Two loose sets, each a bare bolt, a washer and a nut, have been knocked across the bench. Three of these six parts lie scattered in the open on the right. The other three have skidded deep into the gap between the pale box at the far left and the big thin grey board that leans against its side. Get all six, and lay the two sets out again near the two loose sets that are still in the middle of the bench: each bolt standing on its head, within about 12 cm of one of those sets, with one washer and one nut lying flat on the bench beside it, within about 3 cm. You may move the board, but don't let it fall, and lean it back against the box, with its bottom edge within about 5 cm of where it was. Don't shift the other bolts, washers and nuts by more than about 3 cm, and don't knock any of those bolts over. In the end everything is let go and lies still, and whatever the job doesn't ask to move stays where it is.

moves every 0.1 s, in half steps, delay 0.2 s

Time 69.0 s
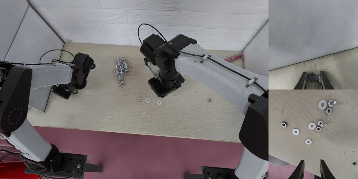C565 R521658317500600500588500548030 L409675333430568522532502595026

R644498497500586508500 L554416534514530489500
R627510500501576510500 L579430527507552490500
R610520499503566509500 L600440523503570492500
R572534503503542506500 L609450515500582494500
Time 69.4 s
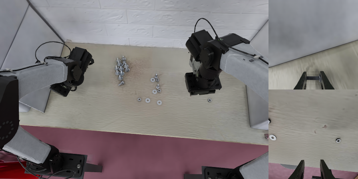C565 R549658315500600497600501502030 L413668333436573526539501592026

R544546505503522503500 L609464504496586498500
R521552508504508502500 L608476499497588503500
R513556505501502499500 L608480499500590506500
R508540503 L605484496504592510500
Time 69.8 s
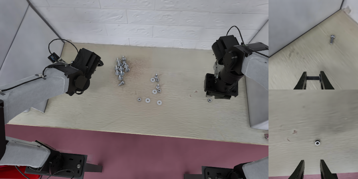C565 R563665315498600498598502478030 L430663336455575549572497570026

R507524502 L605488496507592513500
R504510507 L591498493505580514500
R503508509 L578506492505570514500
R503508509 L552526494503552511500
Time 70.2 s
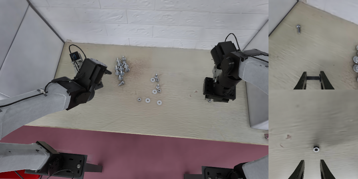C565 R563670315498600498597501477030 L446664337481573566595497532026

R504508507 L535544494500536508500
R504508507 L520556492496524507500
R503508506 L511558492496516504500
R503506506 L510530496500510503500
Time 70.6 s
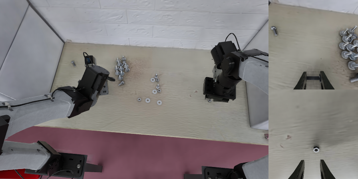C565 R563670315498600498597501477030 L454670337494571570600500508026

R503506506 L509508497500508503500
R504506507 L506500494
R504506507 L506500494
R504506507 L506500494
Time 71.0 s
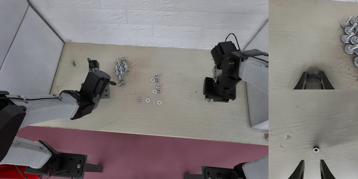C565 R563670315498600498597501477030 L455675337497571570600501503026

R504506507 L506500494
R504506507 L506500494
R503506506 L504500496
R501504504 L502500496
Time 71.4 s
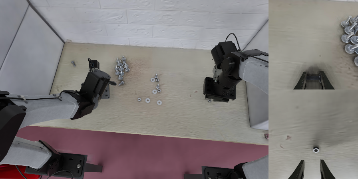C565 R564670315498600498597502477030 L455675337497571570600502503026

L502500496
L502500496
L502500496
hold
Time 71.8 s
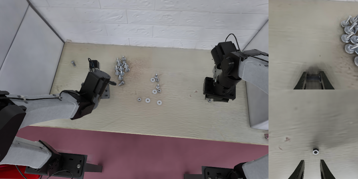C565 R564671315498600498597501477030 L455675337497571570600502502026

hold
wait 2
R504512502501500499500
R508524500503498497500
R511530492
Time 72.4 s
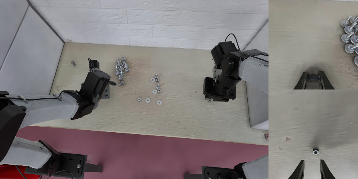C565 R564671316498600499597502478030 L455675337497571570600502502026

R512532483496498496500
R507522487
R503514489
R502508490
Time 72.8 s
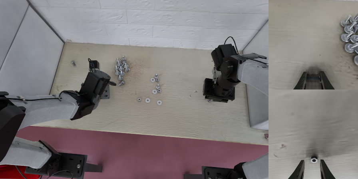C565 R565675317499600501598501478030 L455675337497571570600502502026

R502508490
R502508490
R502506490
R502506490
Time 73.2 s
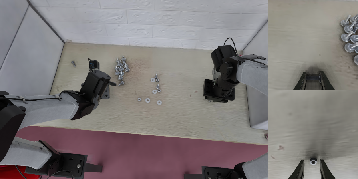C565 R565675317499600501598501478030 L455675337497572570600502502026

R502506490
R502506490
R502506490
R502506490
R502506490
R502504493
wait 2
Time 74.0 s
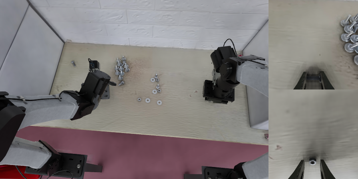C565 R565676316500600500598500478030 L455675337497572570600502502026

hold
R500504497499500499495 L508478511506500494514
R500510494499500499495 L515458522510500490512
R499510496500500500492 L517424523510498490506
R499508496499500501492 L514392526511496492500
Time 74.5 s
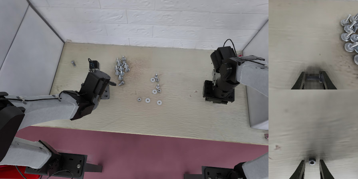C565 R566676316500600500598500479027 L455675336498572569600502501034

R500506494497500500492 L519380537512488480500
R499506493497500500492 L523388541509480472500
R499506493497500500493 L515424533494464459500
R499508493497500500494 L509446530483452447500
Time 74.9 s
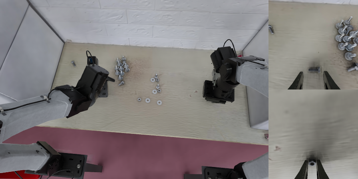C565 R566676316500600500598500479016 L455666335498576566600502501038

R497486506503500500495 L506454533477438439500
R497466517507500502495 L508462534473430434500
R494432517507500502495 L511470531469424436500
R492400521510500502506 L511474529466422438500
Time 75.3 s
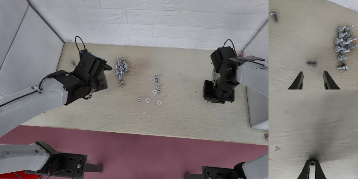C565 R566676316500600500598500479012 L455662334500586552596486523038

R464390529517484503500 L512474530467420443500
R436396528520470506500 L511476531466418447500
R392420509514446506500 L509478533464416451500
R360436496511430509500 L508480531464414454500
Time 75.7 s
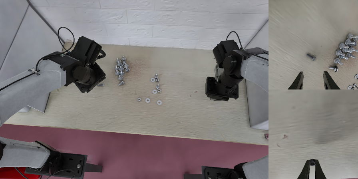C565 R564667315501600498598499481012 L455661332506595530575476561038

R340450490508418511500 L508480531464414457500
R336462488505416511500 L506480530461414460500
R349484487501422510500 L506482533464418465500
R363500482498428510500 L505486534467424468500
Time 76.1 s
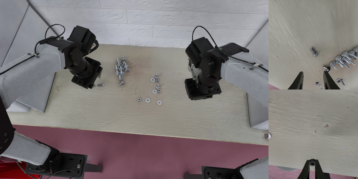C565 R543660313500600501598500519012 L454661331516598510540485590038

R405520491498448507500 L505508534478442474500
R439532500500462506500 L502530534485456478500
R469540511501478504500 L501548530493474484500
R487546510501486501500 L494564520495484489500
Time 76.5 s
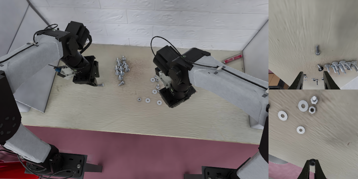C565 R526664310500600498585501552012 L455662332528596499508499600038

R494532497497492500500 L491548514496488496500
R497518491496496498500 L490524513497490497500
R494502494 L491506520501492499500
R496500496 L490502521503492500500
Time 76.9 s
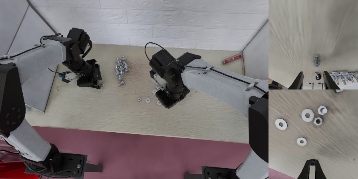C565 R524671312499600499582501557012 L456670333533594496502503600038

R496500496 L488504522503492500500
R496500496 L488504522503492500500
R493498496 L488504522503492500500
R493498496 L488504522503492500500
R494498497 L488504522503492500500
R494498497 L491502520503492500500
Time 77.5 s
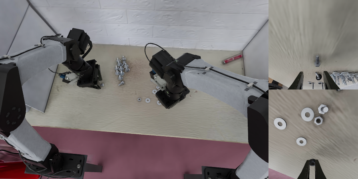C565 R524671312500600499582501557012 L456670333534594496502503600038

R494498497 L497498514
R494498497 L498496510
R494498497 L498496510
R494498497 L500496508
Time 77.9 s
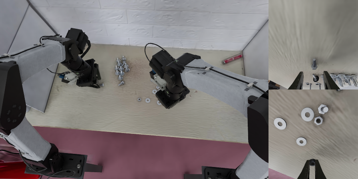C565 R524671312500600499582501557012 L455671334534594497499503600038

R494498497 L500496508
R494498497 L500496508
R496498498 L500496508
L498496510
L498496507
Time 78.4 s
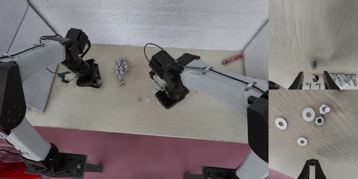C565 R524671311500600499582501558012 L455671334534594497499503600038

L498496507
L498496507
L498496507
R500512506 L497508506
R503524511501498499500 L494520506503502497500
R504530510 L493526498
R510534504 L492532486
R511526500 L496526482494504500500
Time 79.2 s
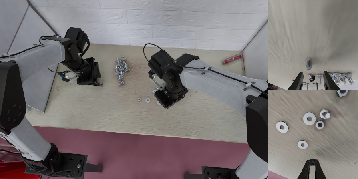C565 R523672313498600500581501559012 L455671337535594501497499600038

R510518499 L499520484496504498500
R510512499 L500514486
R508510500 L499512484
R508510500 L499512484494504500500
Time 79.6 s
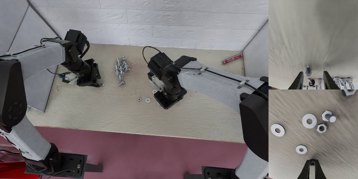C565 R523675313499600500580501559012 L454674337535594501497500600038

R508510500 L499512484
R508510500 L499512484
R508510500 L500510486
R507508499 L500510486
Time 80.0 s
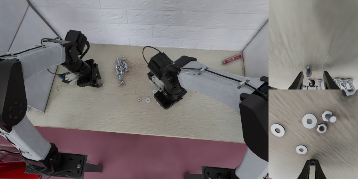C565 R523675313499600500580501559012 L454674337535594501497500600038

R506506500 L500510486
R506502503 L500508486
R506500503 L500508486
R506500503 L499508487
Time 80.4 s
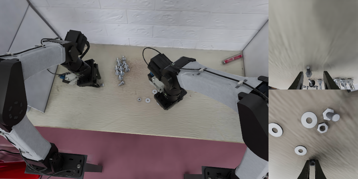C565 R523676312499600499580501560012 L454674337535594501497500600038

R504500502 L499508487
R504500502 L499508487
R506500503 L499508487
R504500502 L499508487
R504500502 L500506489
R504500502 L499504493
R504500502
R506500503
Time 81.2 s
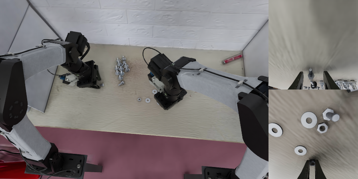C565 R523676312499600499580501560012 L454675336535594499498501600038

R503500503
R503500503
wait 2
R495480513507500502514 L500504497500500500495
R488458520511500506511 L499510496500500500495
R490426521511502506506 L499508496500500500492
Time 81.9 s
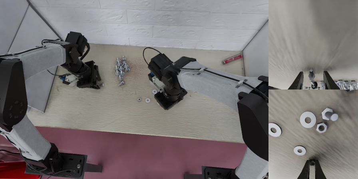C565 R523676312500600499580501559014 L454676335535594499499502600036

R490392521511502506500 L499508496500500500492
R509370524517514509500 L499508493500500503492
R531364526525526512500 L499508490497500503492
R576374519528546512500 L499508490497500503492
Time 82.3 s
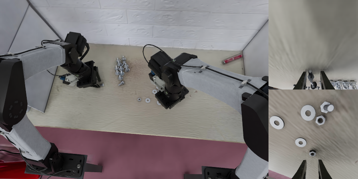C565 R524671312502600496581501559023 L454676336536593500499501600025

R607384511529562511500 L499506490497500503492
R636406494525574506500 L499506490497500503492
R647426483523580503500 L499508490497500503494
R648436480527582505500 L499508490497500503495
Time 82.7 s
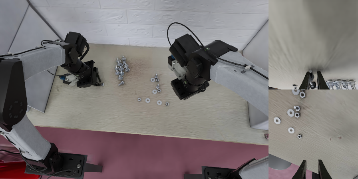C565 R537653314497600509592499540023 L454676336537593501498500600013

R645438477528584506500 L499508490497500503495
R618446481527570505500 L499506490497500503495
R589458483521556505500 L497506489
R550488488507532502500 L501484501503500503500
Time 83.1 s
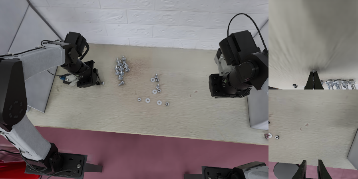C565 R562643312501597522600500498023 L454676336537593501498500600003

R523510495496514498500 L504462513507500502500
R506510497494504497500 L504430513508502503506
R503506497 L507398521514504500500
R503500497 L518394533531514501500
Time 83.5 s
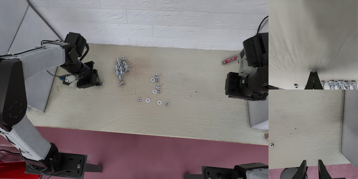C565 R570642311504597525598501482023 L454675334536593497498504600003

R503496497 L528404535542526501500
R503496497 L539428515551544504500
R503496497 L549442505559560507500
R503496497 L552450494565570510500
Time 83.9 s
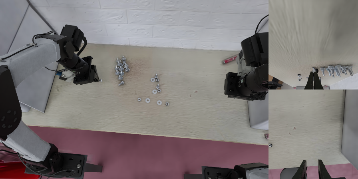C565 R570643311504597524598500482023 L455665335536593501505497600003

R503496497 L548458484565574513500
R503496497 L547462483565574515500
R500496497 L548462484568574516500
R500496497 L550462483569572517500
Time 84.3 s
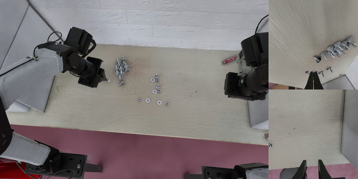C565 R571643311505597524598500481023 L464661333537591516538469587003

L550462483569572517500
L550464483570570518500
L550466483573570518500
R499496499 L551468481573568518500
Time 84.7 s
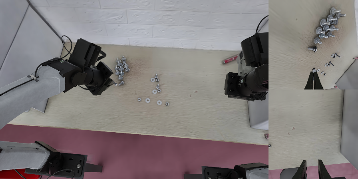C565 R571643310505597524598499481023 L473658329542586530567448553003

L551470481575566520500
L551472481577562520500
L551474478577560520500
L553474477580558520500
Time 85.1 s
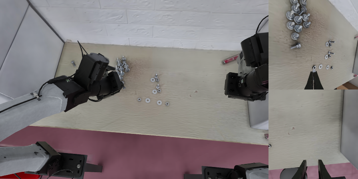C565 R571643310505597524598499480023 L482657325550575543581442505003

L554476478583556520500
L554478476583552520500
L554486476584550522500
L551498476580544523500
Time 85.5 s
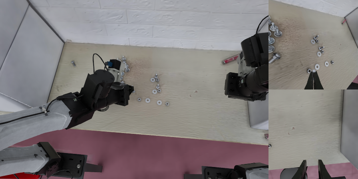C565 R571643310505597524598499480023 L492655321562558552578454458003

L547506474576538524500
L533522479559530521500
L522536485545524518500
L509550492528514515500
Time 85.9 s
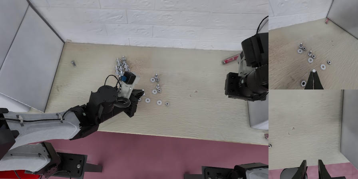C565 R571642310505597524598499480023 L501656317573540556566482427003

L503554492517512512500
L504532493510508507500
L507508496508506503500
L513484499509504497500
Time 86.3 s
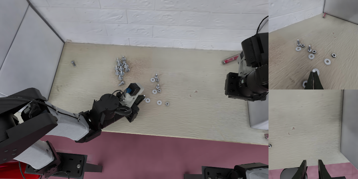C565 R571642310505597524598499480023 L501666316573539556561497421003

L513482499507504496500
L513482499504502496500
L511482500504502496500
L511482500506502494500
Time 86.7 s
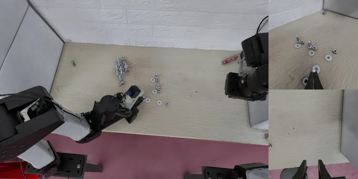C565 R571642310505597524598499480023 L500667316573540555561500420003

L511482500506502494500
L511484500504502496500
L510484499504502496500
L511484500504502496500
L511484500504502496500
